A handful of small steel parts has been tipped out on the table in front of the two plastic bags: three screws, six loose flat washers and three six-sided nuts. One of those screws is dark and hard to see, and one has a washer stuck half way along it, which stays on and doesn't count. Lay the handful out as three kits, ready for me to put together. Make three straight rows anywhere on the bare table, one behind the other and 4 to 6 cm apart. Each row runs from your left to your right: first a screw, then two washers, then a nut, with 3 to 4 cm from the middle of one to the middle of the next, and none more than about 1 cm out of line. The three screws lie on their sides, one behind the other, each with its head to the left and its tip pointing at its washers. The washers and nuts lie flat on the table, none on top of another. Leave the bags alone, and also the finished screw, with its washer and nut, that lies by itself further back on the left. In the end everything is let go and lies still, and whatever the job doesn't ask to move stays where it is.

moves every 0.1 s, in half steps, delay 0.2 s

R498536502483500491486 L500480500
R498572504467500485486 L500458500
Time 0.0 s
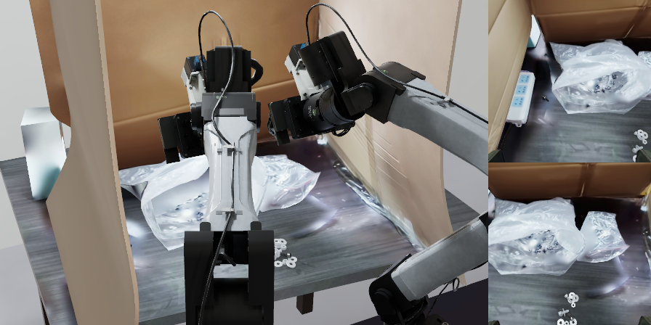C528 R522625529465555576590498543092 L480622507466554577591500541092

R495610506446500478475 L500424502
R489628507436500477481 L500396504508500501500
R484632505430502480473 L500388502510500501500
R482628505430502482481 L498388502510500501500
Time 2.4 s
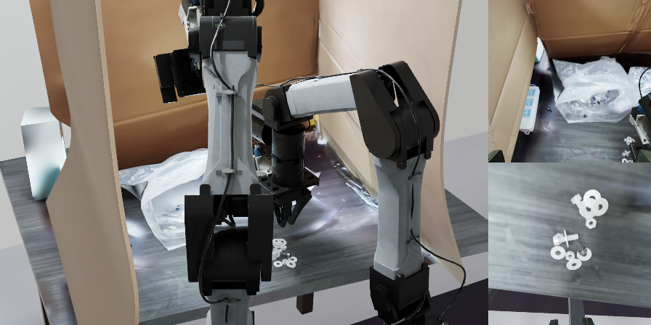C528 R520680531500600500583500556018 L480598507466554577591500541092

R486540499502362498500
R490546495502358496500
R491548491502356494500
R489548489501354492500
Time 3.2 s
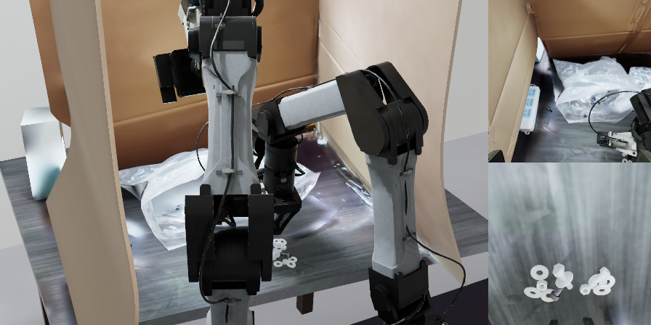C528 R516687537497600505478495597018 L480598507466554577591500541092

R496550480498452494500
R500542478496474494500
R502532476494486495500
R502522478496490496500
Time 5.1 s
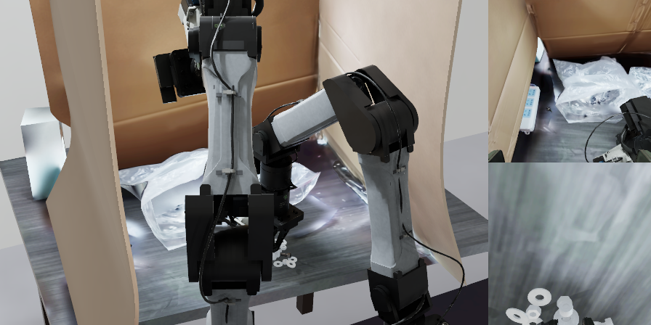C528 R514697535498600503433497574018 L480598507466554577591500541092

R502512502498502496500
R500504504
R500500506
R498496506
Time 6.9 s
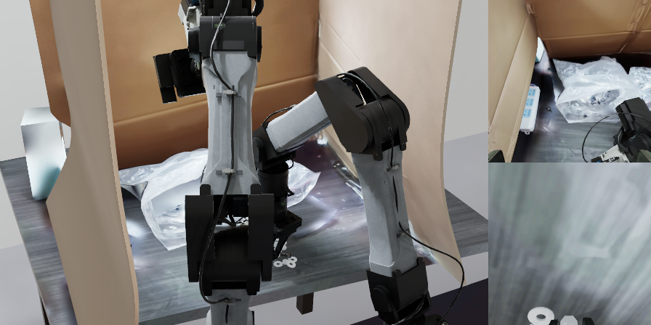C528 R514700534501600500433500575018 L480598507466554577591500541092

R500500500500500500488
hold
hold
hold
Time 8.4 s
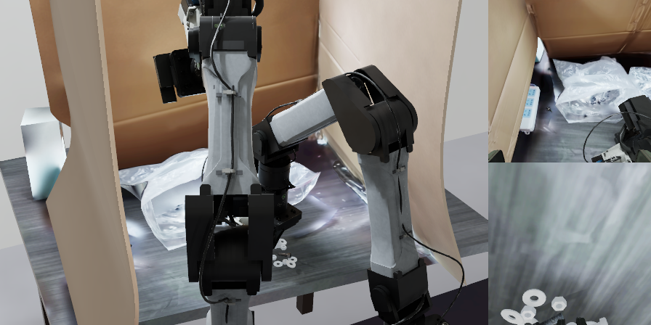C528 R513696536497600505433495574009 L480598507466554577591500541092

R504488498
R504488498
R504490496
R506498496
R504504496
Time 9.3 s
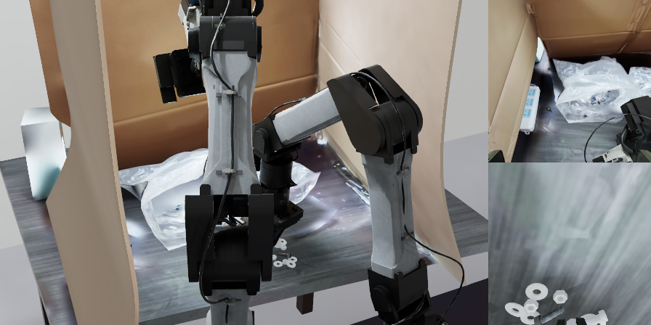C528 R513694535496600506434493574009 L480598507466554577591500541092

hold
R462492501496506500500
R426484502494514498500
R376486506494524498500
R354498502492532499500
R353506492490538497500
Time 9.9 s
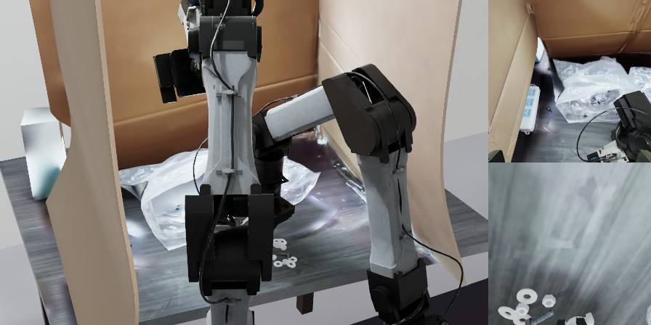C528 R507692536497600505435494576009 L480598507466554577591500541092

R360508485492542495500
R400512482494540495500
R440518479496536496500
R474530480496526496500
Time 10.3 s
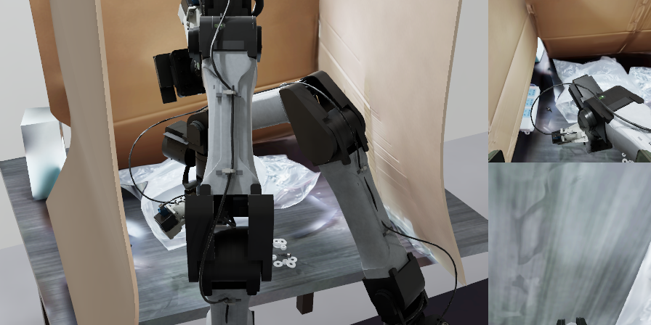C528 R483692534499600501446498584009 L480598507466554577591500541092

R480538482496518496500
R484542481496510496500
R489546485496506496500
R497542486496504494500
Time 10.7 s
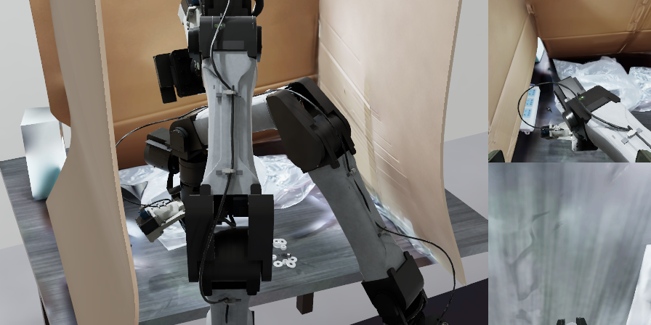C528 R479694532500600501456499590009 L480598507466554577591500541092

R501538488496502494500
R499532488496500494500
R499528488496500494500
R499526490496500494500
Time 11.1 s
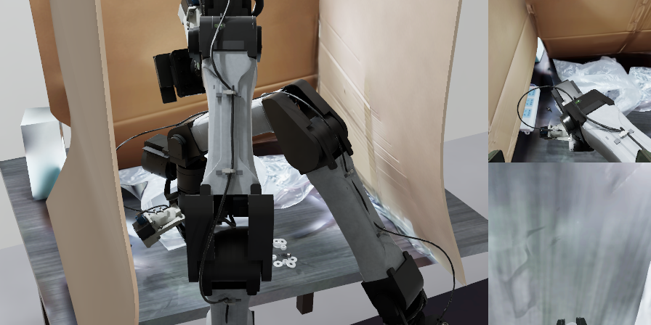C528 R478696531499600501458499591009 L480598507466554577591500541092

R499526490496500494500
R499526490496500494500
R499520492
R498508496
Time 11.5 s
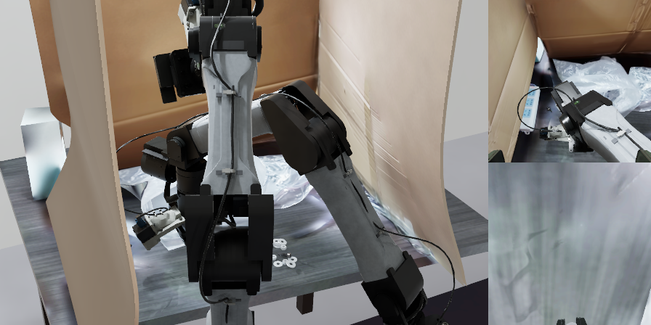C528 R478698531501600500457500591009 L480598507466554577591500541092

hold
hold
hold
R498498500500500502504
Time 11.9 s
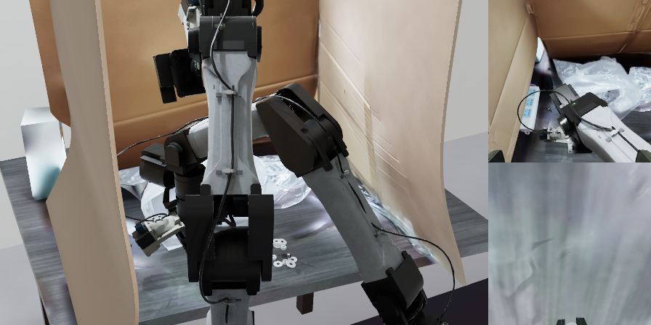C528 R478700530502600499458502591009 L480598507466554577591500541092

R498498500
R496494502500500502516
R496492502500500502514
R494472502502500506506
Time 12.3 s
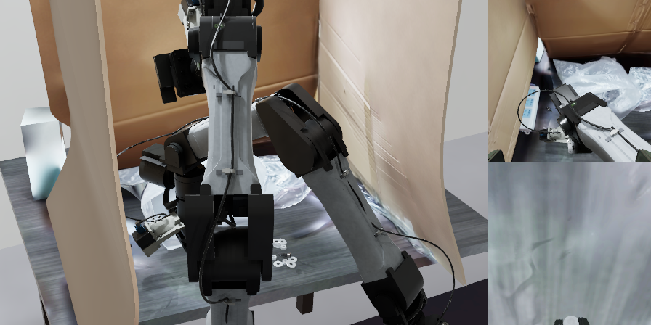C528 R478700530502600499458502591015 L480598507466554577591500541092

R492454505505500510500
R490436505507500513500
R489420507509500515500
R509438507507528513500
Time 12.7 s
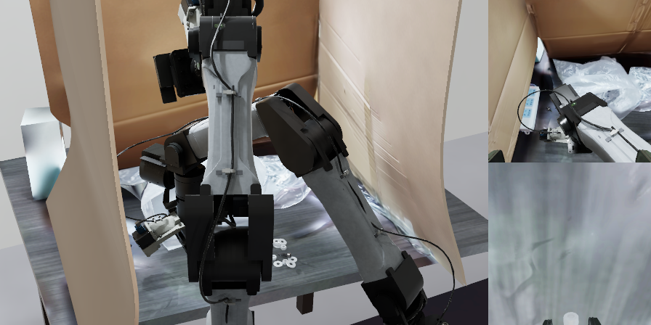C528 R478700530502600499458502591025 L480598507466554577591500541092

R529468508505558512500
R559486505499592508492
R579490508496616506492
R585480513496634506500
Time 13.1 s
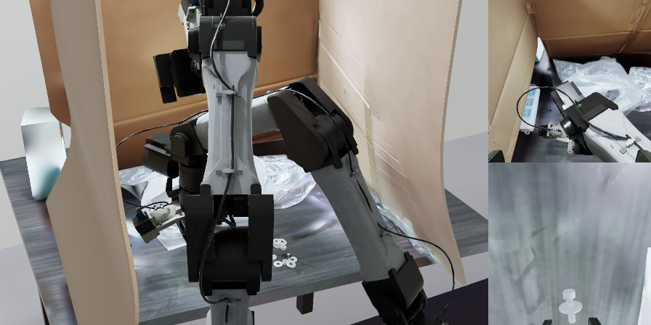C528 R479695529498600502471497596023 L480598507466554577591500541092

R584472515499640508500
R581474511499642508500
R583478509499644508500
R585482507499644508500
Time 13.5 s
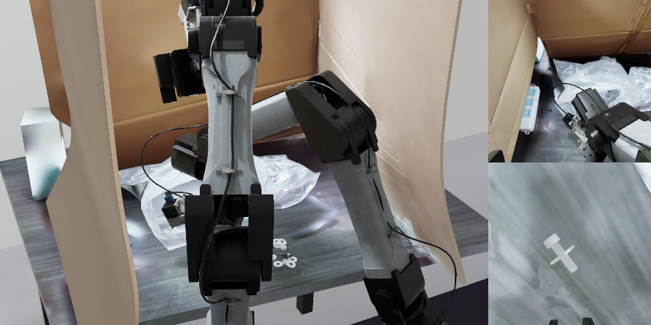C528 R492695530499600501532499595018 L480598507466554577591500541092

R585482505499646508500
R574482516499646508500
R562484527500644506500
R540490525500628506500
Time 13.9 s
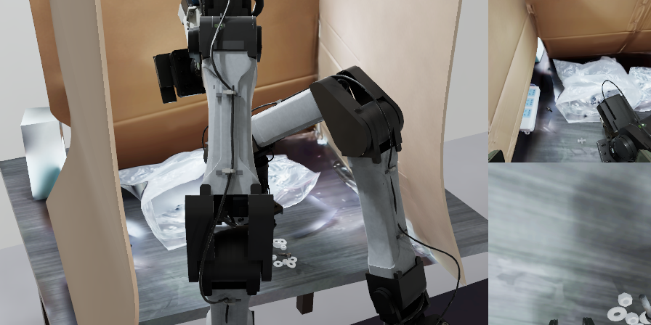C528 R506694530499600501586500550018 L480598507466554577591500541092

R525494514500612506500
R521502512502574506500
R525512516502546504500
R525514514502524502500
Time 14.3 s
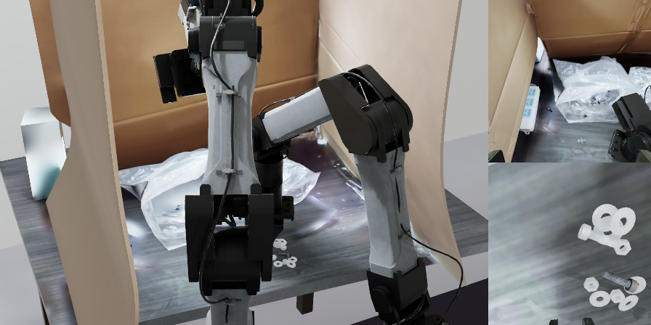C528 R511695533499600501600501492018 L480598507466554577591500541092

R521514508500512500500
R516512503500506500500
R516510501
R516508499
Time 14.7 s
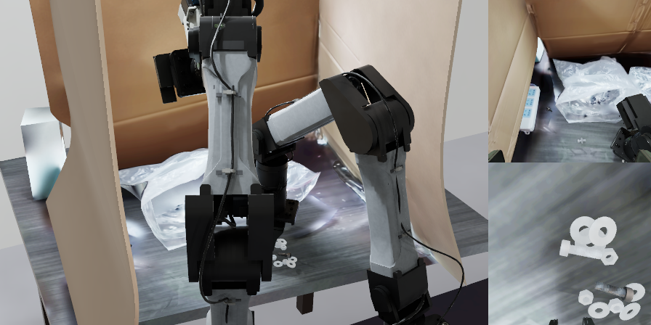C528 R512696535498600503598503480018 L480598507466554577591500541092

R516506501
R514504501
R514504501
R510502501
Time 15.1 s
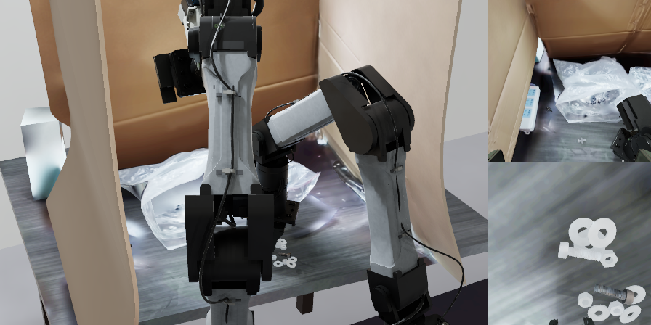C528 R513697535498600503598503479018 L480598507466554577591500541092

R506500502
hold
hold
hold
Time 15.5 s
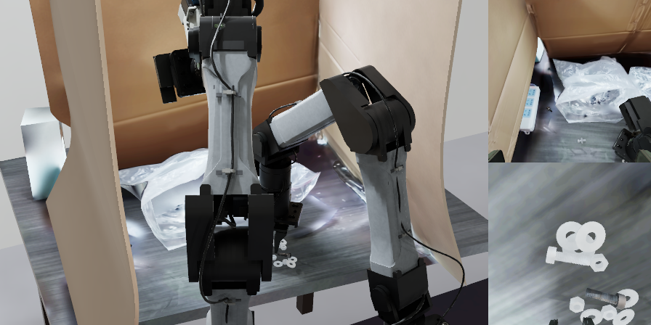C528 R514698535498600502598502478018 L480598507466554577591500541092

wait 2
R502510500498502498500
R506522500496504496500
R506526498494502495500
R508528495492502495500
R506520496494500496500
R502512498
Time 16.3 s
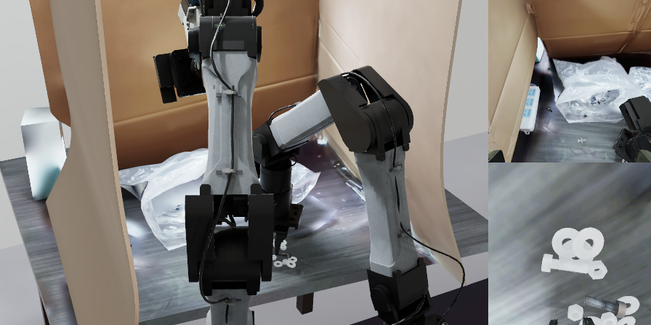C528 R515699535498600502597502477018 L480598507466554577591500541092

R502510498
R500510496
R500510496
R500510496
R500508496
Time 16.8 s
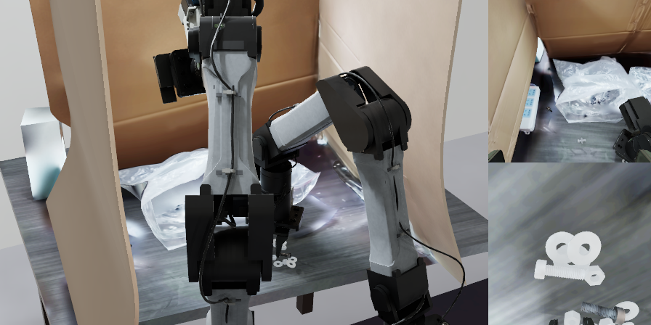C528 R515700535500600500597501476018 L480598507466554577591500541092

R500504498
hold
hold
hold
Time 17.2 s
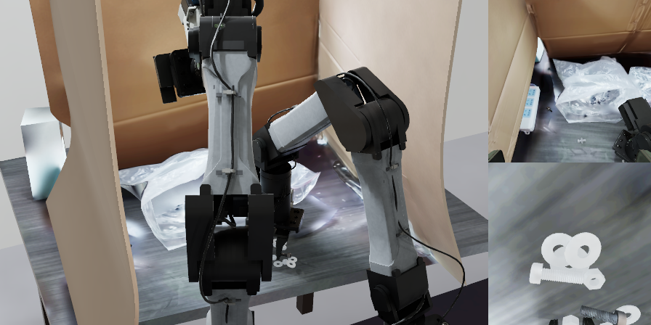C528 R515701535500600499597500476018 L480598507466554577591500541092

R500500500500500498488
R500500500500500500488
hold
hold
hold
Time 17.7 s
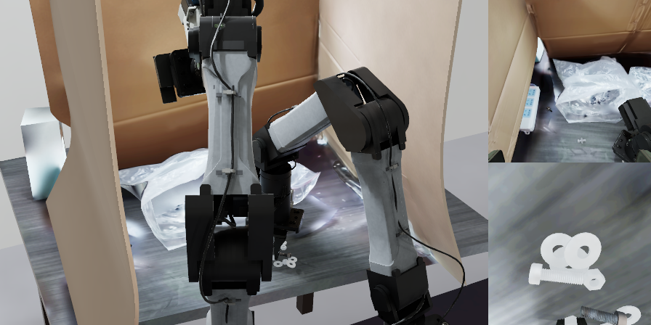C528 R516702535500600499597500476009 L480598507466554577591500541092

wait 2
R496482504504500502500
R495466506508500505500
R493454509513500507500
R493442509513500509500
R471450518506522505500
R448464530498544502500
R433478546498560500500
R433496544496566496500
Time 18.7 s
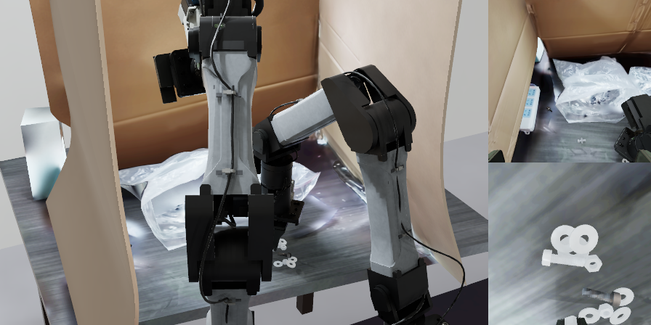C528 R514696536498600502596502472009 L480598507466554577591500541092

R456512522496550496500
R469522509500530500500
R482520499502516500500
R486518499502508502500
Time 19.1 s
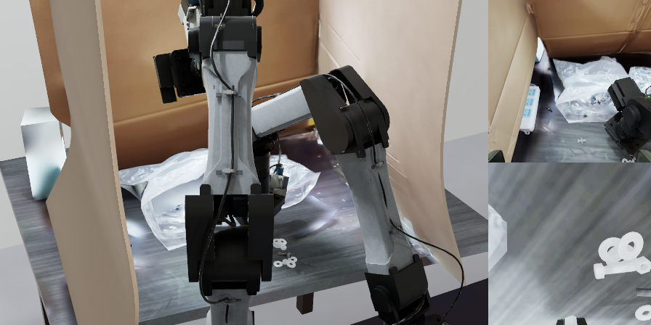C528 R506697542500600499586499449009 L480598507466554577591500541092

R492516495
R495514492
R497512490
R495508490
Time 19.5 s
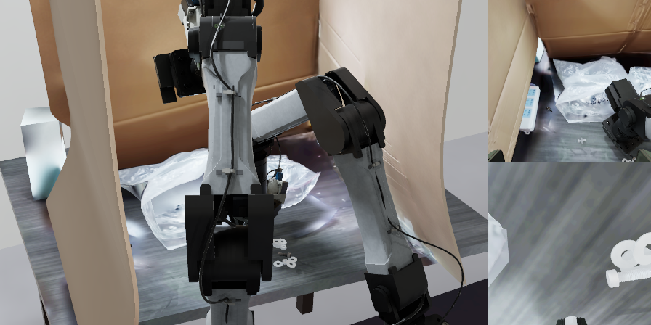C528 R504700543500600500583500444009 L480598507466554577591500541092

R497506490
R497506492
R497506492
R498504494
R498502496
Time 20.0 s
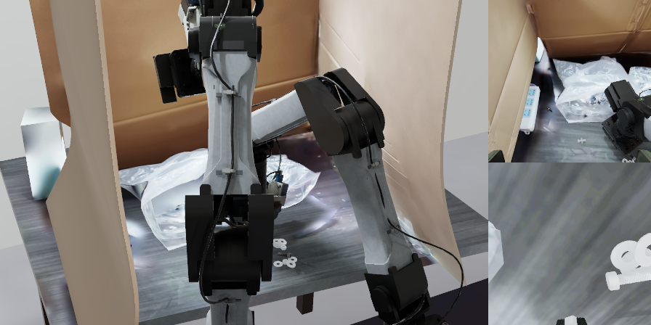C528 R504700542500600500583500444009 L480598507466554577591500541092

hold
hold
hold
hold
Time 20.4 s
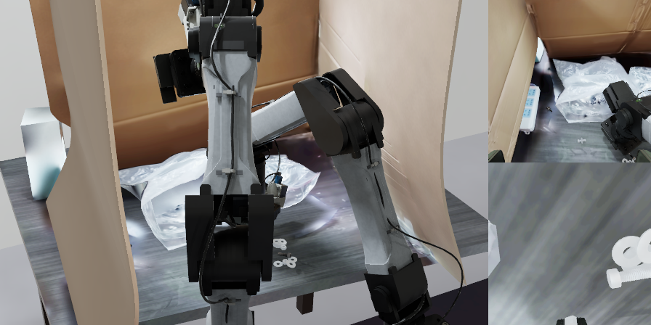C528 R504701542500600499582500443009 L480598507466554577591500541092

R500498500500500500507
R500496500500500500507
R498492502502500502505
R496488502
R496466504506500505500
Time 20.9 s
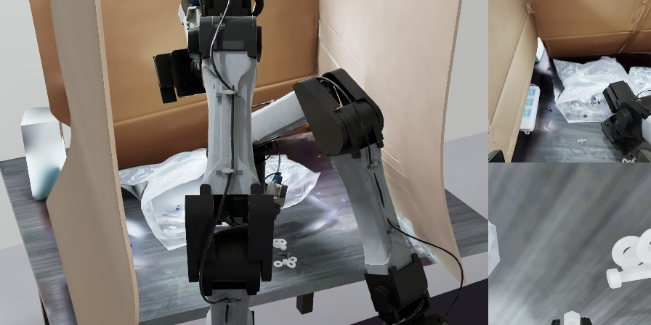C528 R504701542500600499582500443015 L480598507466554577591500541092

R495444506511500509500
R525440482509528509500
R557442455507556507500
R571460438502574506509
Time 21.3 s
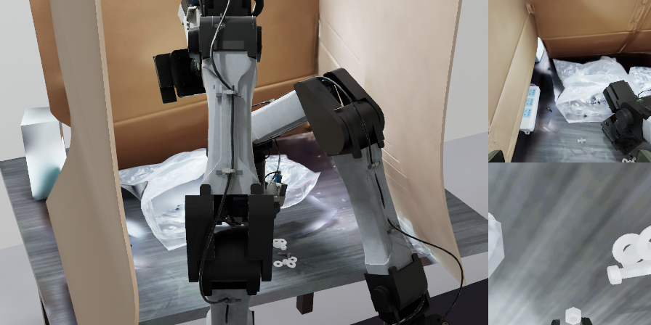C528 R504699541499600501582501443015 L480598507466554577591500541092

R570476442502580506509
R548494470504560506500
R528506496504538506500
R513508511504520504500
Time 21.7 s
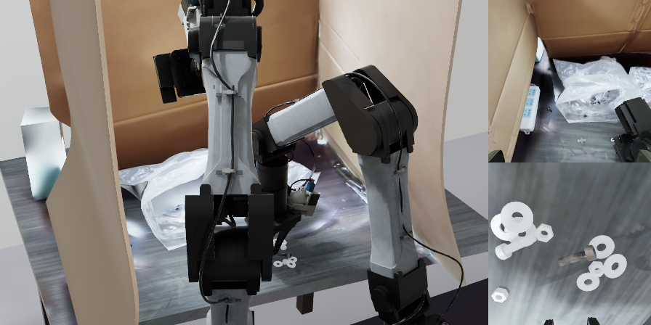C528 R514695530499600501561501421024 L480598507466554577591500541092

R511508511502512502500
R509504509502508502500
R511502507502506502500
R510500505
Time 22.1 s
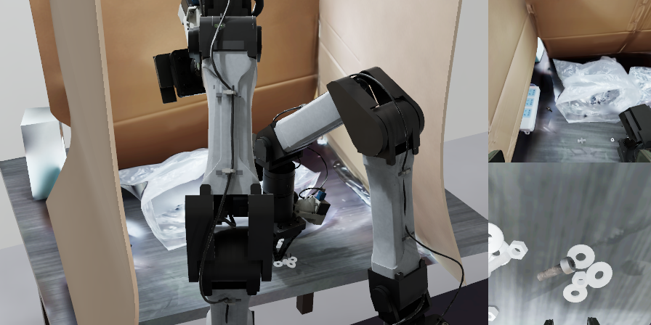C528 R515697530497600503553504415024 L480598507466554577591500541092

R510498505
R509496507
R509496507
R507494507
